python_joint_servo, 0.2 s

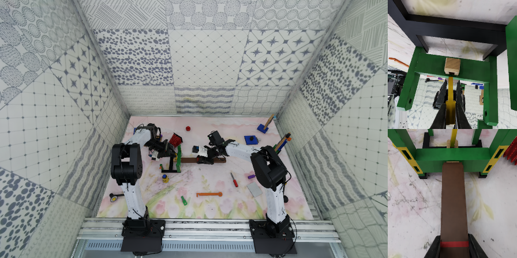R joints 32 122 81 -23 -35 -49, 351 39 46, -1 69 -73, 100 1 -1, 30. L joints 0 116 85 -65 46 -91, 356 184 95, -10 -73 -67, 99 0 -15, 11. Camera -95 65 906, 62 1 -78, 1 -100 0
right.servo_j([0.563, 2.124, 1.418, -0.400, -0.617, -0.861])
right.gripper.move(0.030)
left.servo_j([0.003, 2.017, 1.477, -1.137, 0.797, -1.591])
left.gripper.move(0.011)

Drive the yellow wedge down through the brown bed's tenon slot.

right.gripper.move(0.000)
left.servo_j([0.010, 2.029, 1.474, -1.133, 0.826, -1.576])
left.gripper.move(0.000)
